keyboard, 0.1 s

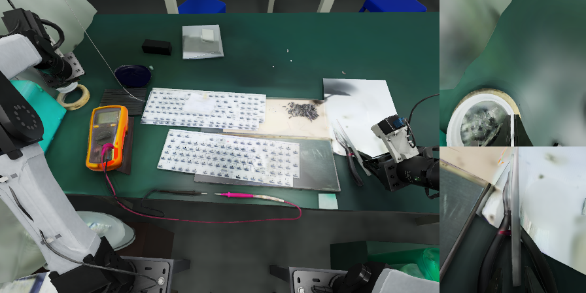R 356 489 201, -16 84 52, 93 -4 36, 23. L -486 464 499, -32 80 51, 85 1 53, 5. Camera 530, -4 89 46, 100 4 0

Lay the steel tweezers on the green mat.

L> a2 s1 x5
